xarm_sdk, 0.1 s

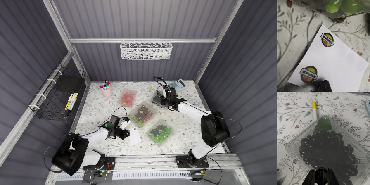R 436 -164 125, 71 13 -69, 19 -98 1, 19. L 184 120 15, 11 -64 -76, -53 -69 50, 0. Camera -118 47 879, 64 -1 -77, -2 -100 0
right.set_servo_cartesian([436.2, -163.8, 124.7, 179.0, -46.3, 12.0])
right.set_gripper_position(175)
left.set_servo_cartesian([183.8, 120.4, 15.1, 146.7, -24.2, -22.5])
left.set_gripper_position(0)

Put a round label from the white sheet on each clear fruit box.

right.set_servo_cartesian([475.2, -174.6, 103.2, 179.6, -46.9, 15.4])
right.set_gripper_position(63)
left.set_servo_cartesian([181.0, 124.1, 11.2, 147.4, -22.9, -22.6])
